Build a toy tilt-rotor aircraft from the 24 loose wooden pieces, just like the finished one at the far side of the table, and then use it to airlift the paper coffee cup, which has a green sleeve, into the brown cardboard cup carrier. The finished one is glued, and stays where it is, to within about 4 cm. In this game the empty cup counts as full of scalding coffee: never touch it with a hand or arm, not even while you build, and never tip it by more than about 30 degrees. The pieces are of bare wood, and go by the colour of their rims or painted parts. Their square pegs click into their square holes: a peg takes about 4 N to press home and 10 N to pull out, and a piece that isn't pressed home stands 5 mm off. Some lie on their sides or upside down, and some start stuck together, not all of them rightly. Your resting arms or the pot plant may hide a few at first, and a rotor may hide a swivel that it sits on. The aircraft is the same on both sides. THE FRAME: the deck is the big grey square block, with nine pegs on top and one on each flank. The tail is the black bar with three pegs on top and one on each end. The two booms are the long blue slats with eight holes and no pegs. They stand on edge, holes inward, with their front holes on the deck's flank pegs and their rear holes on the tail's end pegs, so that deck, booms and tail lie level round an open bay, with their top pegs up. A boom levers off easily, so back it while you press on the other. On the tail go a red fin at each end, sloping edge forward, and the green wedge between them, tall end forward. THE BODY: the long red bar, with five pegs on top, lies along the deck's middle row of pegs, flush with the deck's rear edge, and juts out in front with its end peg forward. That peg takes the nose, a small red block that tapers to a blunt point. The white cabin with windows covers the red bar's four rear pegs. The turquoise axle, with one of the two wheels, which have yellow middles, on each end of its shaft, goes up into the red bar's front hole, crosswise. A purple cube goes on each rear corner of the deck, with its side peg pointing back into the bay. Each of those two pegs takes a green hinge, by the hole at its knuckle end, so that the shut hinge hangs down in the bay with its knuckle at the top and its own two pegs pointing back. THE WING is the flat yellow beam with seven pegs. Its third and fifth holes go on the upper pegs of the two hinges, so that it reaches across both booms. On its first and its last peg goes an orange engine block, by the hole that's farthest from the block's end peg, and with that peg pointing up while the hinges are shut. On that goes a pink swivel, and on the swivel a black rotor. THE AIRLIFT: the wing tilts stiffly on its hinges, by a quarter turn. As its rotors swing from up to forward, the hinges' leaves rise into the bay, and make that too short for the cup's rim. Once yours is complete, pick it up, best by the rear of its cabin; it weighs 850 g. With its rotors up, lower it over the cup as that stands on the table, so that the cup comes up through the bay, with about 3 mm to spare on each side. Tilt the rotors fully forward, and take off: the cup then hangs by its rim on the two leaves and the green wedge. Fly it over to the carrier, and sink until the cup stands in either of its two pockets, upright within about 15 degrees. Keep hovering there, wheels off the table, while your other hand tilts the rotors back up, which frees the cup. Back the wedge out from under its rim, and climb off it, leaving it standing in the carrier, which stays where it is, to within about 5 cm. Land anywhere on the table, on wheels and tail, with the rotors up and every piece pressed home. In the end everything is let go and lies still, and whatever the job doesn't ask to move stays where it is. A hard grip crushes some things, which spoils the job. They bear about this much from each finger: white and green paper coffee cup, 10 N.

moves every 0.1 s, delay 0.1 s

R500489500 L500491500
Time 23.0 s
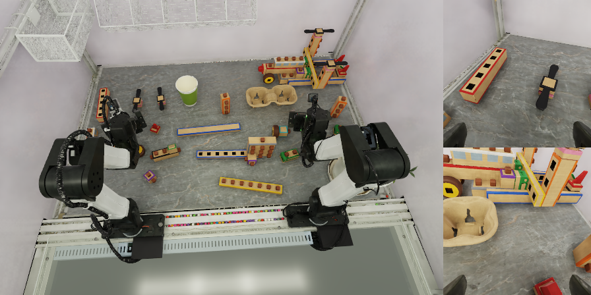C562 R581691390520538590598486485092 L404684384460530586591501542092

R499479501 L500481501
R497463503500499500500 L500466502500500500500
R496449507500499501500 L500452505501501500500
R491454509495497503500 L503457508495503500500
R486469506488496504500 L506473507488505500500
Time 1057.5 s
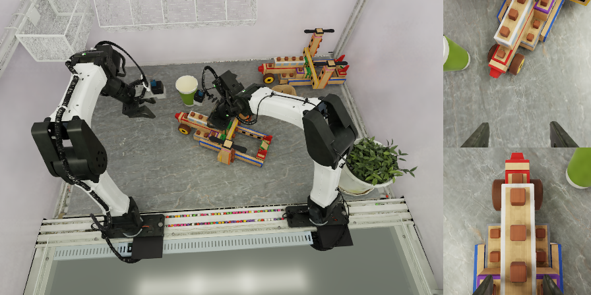C562 R491682376448582524541499591045 L442664373549586512506510401053

R539472501497509498483 L522504507498508498500
R543475504496512497491 L531505512497511496500
R535479504497510498500 L527505512497509496500
R536478504498511498477 L529507510496510495500
R537476505498513498477 L534507507495511495500
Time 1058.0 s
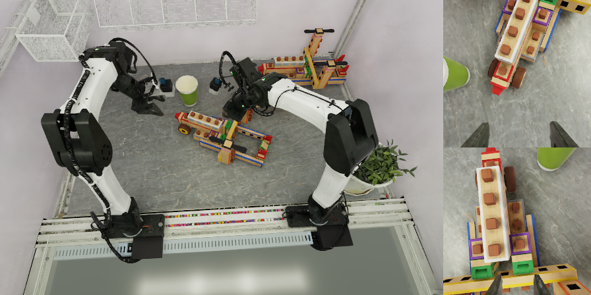C562 R505675378453584527552502585008 L451666377552585505495508400053

R544474506498516498491 L542508508495514494500
R536476506499513498500 L535508505495511495500
R537475504500514498496 L534510502495511495500
R538474502499515498500 L535510501494511495500
R545473501499517498500 L541512502494513494500
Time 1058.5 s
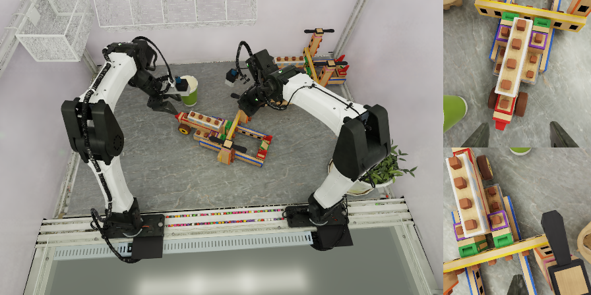C562 R519669380461586531566503575000 L465669380556583493481505402053

R537476502499514498500 L534511500494511495500
R537476499500514498500 L533513496494510495500
R538476496499514498500 L534513495494510495500
R546475494498517497500 L540515495494511495500
R536478495499514498500 L532514495494509496500
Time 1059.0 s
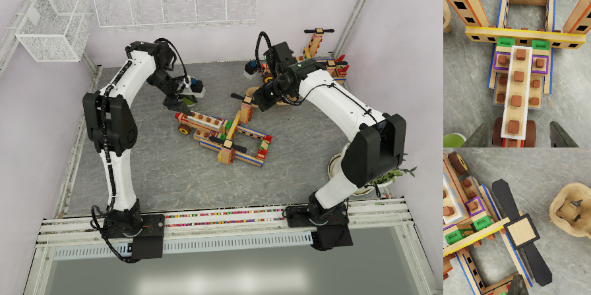C562 R532664380468588535578504563000 L477673380558580483469502405053

R535478493499514498500 L525515493495507497500
R537479490499515498500 L518515493496504497500
R545477488498517497500 L519516494497503497500
R535479491500513497500 L514517496497502498500
R533479487499513497500 L512513497497501498500
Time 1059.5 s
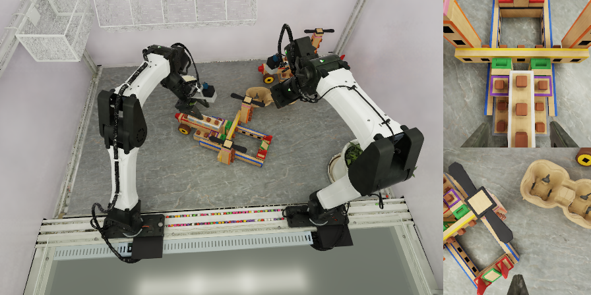C562 R546658378476589539588503547000 L485677378558578477462501407053

R535480484499515498500 L508510499497500499500
R542479481498518497500 L504509500496499499500
R545476477499519497500 L504509500496499499500
R541477475499518497500 L504509499496499499500
R537480475498517497500 L503508499496499500500
